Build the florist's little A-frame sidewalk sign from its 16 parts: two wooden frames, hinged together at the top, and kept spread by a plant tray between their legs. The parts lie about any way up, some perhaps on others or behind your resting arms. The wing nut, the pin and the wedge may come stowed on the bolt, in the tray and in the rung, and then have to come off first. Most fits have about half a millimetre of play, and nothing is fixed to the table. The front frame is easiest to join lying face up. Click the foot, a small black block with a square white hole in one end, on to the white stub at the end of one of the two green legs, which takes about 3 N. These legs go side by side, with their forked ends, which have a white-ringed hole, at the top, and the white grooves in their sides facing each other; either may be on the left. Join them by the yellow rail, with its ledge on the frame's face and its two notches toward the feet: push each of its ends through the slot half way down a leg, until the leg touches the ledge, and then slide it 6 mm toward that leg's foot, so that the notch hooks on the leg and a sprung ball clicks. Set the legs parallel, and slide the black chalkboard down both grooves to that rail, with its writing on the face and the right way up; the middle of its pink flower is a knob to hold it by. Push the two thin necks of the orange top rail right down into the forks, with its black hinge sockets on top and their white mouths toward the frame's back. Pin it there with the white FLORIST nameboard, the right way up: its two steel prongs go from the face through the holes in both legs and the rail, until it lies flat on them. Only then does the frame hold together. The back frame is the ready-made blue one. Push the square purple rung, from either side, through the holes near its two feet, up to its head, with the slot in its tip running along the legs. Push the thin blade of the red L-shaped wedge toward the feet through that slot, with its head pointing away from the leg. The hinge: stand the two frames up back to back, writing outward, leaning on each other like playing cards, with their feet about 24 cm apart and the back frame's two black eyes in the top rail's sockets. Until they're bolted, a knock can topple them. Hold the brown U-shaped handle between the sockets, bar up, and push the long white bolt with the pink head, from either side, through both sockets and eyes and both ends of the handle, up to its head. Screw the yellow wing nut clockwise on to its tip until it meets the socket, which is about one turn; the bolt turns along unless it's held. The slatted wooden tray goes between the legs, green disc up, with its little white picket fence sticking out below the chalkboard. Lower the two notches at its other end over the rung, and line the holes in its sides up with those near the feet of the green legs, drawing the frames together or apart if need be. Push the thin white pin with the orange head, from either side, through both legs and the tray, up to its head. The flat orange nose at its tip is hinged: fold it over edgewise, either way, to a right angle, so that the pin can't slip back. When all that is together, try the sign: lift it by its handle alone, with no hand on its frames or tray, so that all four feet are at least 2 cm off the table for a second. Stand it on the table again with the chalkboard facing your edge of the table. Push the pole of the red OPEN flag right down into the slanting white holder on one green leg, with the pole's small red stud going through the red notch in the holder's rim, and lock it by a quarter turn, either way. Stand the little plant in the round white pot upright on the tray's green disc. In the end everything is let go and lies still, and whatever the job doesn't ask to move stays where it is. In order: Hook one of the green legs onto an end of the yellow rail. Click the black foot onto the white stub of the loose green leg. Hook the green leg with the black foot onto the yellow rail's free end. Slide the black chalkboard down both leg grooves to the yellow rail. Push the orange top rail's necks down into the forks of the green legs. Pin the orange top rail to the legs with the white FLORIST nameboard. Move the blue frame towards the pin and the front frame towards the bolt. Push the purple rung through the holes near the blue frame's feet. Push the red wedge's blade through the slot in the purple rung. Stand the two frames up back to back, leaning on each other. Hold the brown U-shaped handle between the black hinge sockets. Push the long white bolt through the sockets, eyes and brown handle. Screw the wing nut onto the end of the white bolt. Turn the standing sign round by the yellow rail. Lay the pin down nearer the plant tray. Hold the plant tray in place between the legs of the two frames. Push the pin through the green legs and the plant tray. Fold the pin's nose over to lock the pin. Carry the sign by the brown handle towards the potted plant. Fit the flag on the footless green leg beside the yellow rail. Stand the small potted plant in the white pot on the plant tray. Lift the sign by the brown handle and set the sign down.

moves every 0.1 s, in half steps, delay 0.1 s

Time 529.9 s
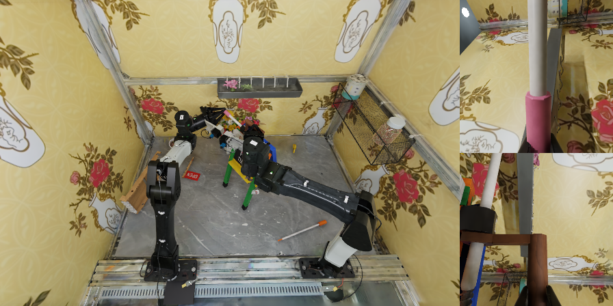C549 R520619383515500599498400501015 L493630425589478539516597516015

L490498501505496494490
L492498501503496494490
L492498503504496496490
L492498503
L492498503
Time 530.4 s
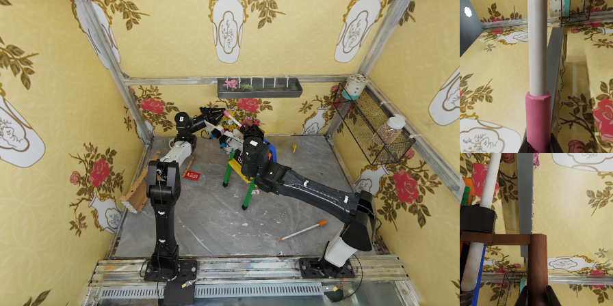C549 R520619383515500599498400501015 L492630424589477539518597517015

L492498503
L494498503
L494498503
L494498505
L494498505
